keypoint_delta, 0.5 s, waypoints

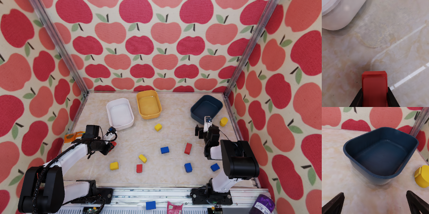R 289 818 499, 9 40 91, 99 -11 -5, 94. L -300 847 377, 27 88 39, 83 -1 -56, 31. Camera 894, 0 78 63, 100 -1 0

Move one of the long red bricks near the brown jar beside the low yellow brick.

R500500500 L555497531520497430580498451
